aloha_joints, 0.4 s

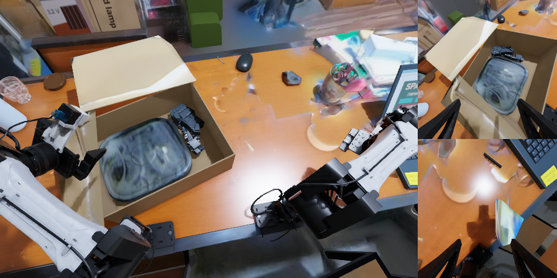R joints -66 69 62 -70 -1 -17, 96 -441 159, 11 -20 -97, -76 -65 4, 84. L joints 45 69 82 -92 45 90, 217 278 290, 60 -41 -69, -69 -69 -19, 94. Camera -60 32 783, 42 -8 -90, -18 -98 0
[0.787, 1.209, 1.434, -1.608, 0.792, 1.566, 0.99, -1.159, 1.207, 1.089, -1.226, -0.022, -0.302, 0.89]

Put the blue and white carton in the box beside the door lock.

[0.787, 1.209, 1.434, -1.608, 0.792, 1.566, 1.00, -1.390, 1.247, 1.049, -1.181, -0.083, -0.464, 0.89]
